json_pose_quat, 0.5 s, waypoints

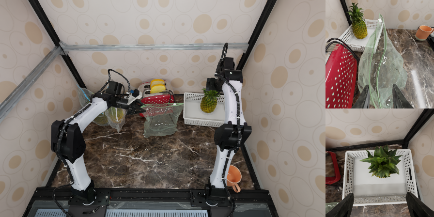R 513 -370 300, 58 -10 -81, -15 -99 2, 80. L 405 46 244, 7 -89 -44, -100 -7 0, 34. Camera -121 -71 878, 64 1 -77, 1 -100 -1
{"right": {"position": [0.513, -0.370, 0.300], "rotation": [0.031, 0.948, -0.069, 0.308], "gripper": 0.080}, "left": {"position": [0.405, 0.046, 0.244], "rotation": [0.359, 0.622, -0.578, 0.388], "gripper": 0.034}}

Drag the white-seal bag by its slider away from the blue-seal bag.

{"left": {"position": [0.410, 0.060, 0.298], "rotation": [0.328, 0.667, -0.532, 0.406], "gripper": 0.043}}
